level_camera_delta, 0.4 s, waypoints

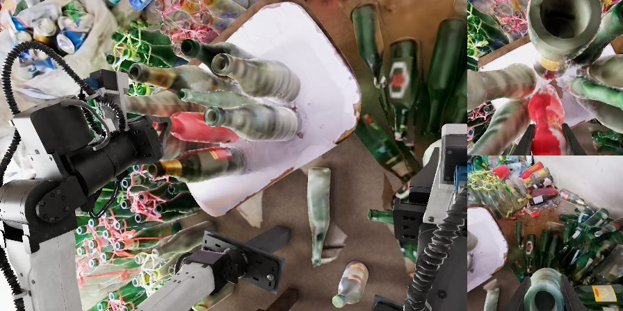R 18 435 -19, 2 65 76, 100 0 -3, 30. L -407 446 29, -5 91 42, 99 0 12, 28. Camera 694, -50 86 -4, 86 50 0

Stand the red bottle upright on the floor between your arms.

R500500500500500500494 L571488456500530500472
